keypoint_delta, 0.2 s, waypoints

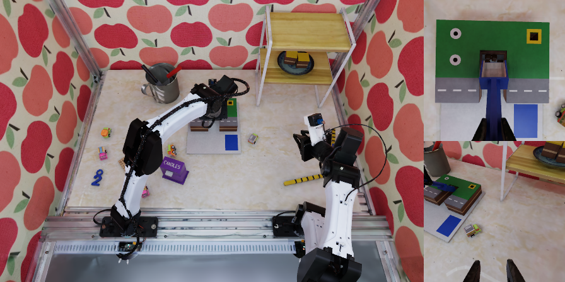R 285 753 437, -37 47 80, 91 0 41, 27. L -5 831 580, 2 90 43, 100 -3 1, 16. Camera 968, -1 87 48, 100 1 0

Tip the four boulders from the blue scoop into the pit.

R500500500496500498504500502 L503507519479513472510511473
